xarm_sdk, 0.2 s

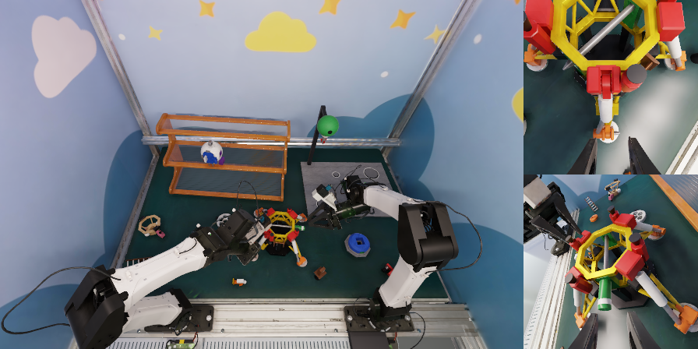R 278 -117 131, -11 89 -44, 89 -10 -44, 26. L 192 79 119, 34 -46 -82, -78 -62 3, 31. Camera -138 74 882, 64 -2 -77, 0 -100 2
right.set_servo_cartesian([277.5, -116.5, 131.2, -134.6, -51.6, 44.9])
right.set_gripper_position(238)
left.set_servo_cartesian([191.5, 79.5, 119.5, 177.9, -34.7, -50.2])
left.set_gripper_position(280)

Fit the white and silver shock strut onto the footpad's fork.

right.set_servo_cartesian([271.5, -116.0, 133.8, -132.2, -50.1, 43.1])
right.set_gripper_position(236)
left.set_servo_cartesian([191.5, 79.5, 119.5, 177.8, -34.6, -50.1])
left.set_gripper_position(289)
